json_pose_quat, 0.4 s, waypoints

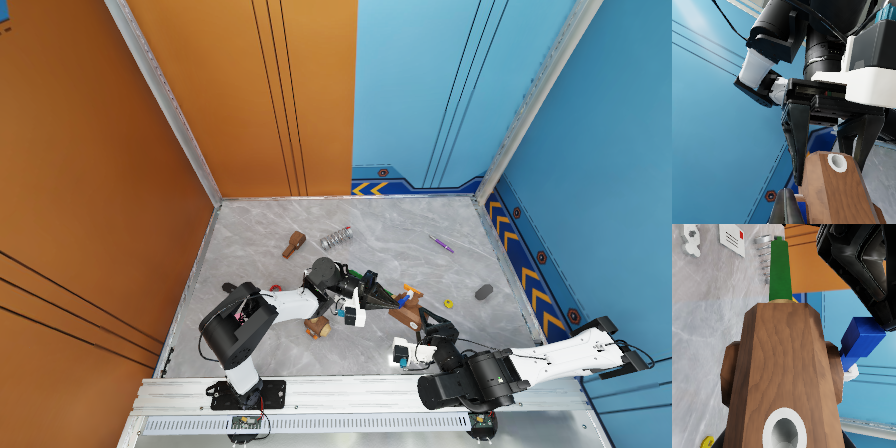R 135 -155 195, 91 28 -31, 34 -6 94, 52. L 152 -81 246, -46 -88 9, -45 15 -88, 0. Camera -113 53 892, 63 0 -78, -1 -100 -2
{"right": {"position": [0.135, -0.155, 0.195], "rotation": [0.311, 0.532, 0.612, 0.496], "gripper": 0.052}, "left": {"position": [0.152, -0.081, 0.246], "rotation": [0.342, 0.000, -0.676, 0.653], "gripper": 0.000}}

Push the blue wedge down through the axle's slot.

{"right": {"position": [0.134, -0.154, 0.199], "rotation": [0.305, 0.535, 0.606, 0.502], "gripper": 0.012}, "left": {"position": [0.162, -0.088, 0.243], "rotation": [0.356, -0.006, -0.684, 0.637]}}
